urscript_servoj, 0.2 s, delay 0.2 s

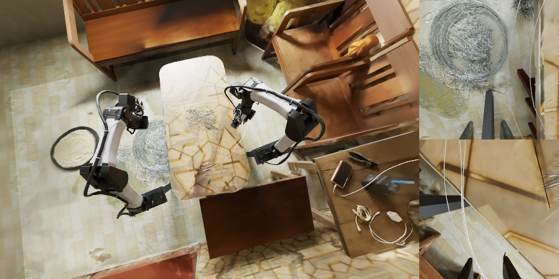R joints 20 105 76 -79 -14 -105, 230 -273 97, -36 14 -92, 80 56 -22, 26. L joints -21 125 110 -72 0 0, 409 248 99, 6 -1 -100, -35 -94 -1, 22. Camera 99 -25 886, 13 -5 -99, -37 -93 0
servoj([0.3488, 1.8286, 1.3331, -1.3837, -0.2467, -1.8364]) # right
rq_move(182) # right
servoj([-0.3642, 2.1855, 1.9140, -1.2518, -0.0055, 0.0002]) # left
rq_move(193) # left

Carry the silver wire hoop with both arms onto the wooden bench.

servoj([0.3130, 1.7828, 1.1706, -1.3500, -0.2632, -1.9817]) # right
rq_move(183) # right
servoj([-0.3949, 2.3159, 2.0393, -1.2642, 0.0031, -0.0137]) # left
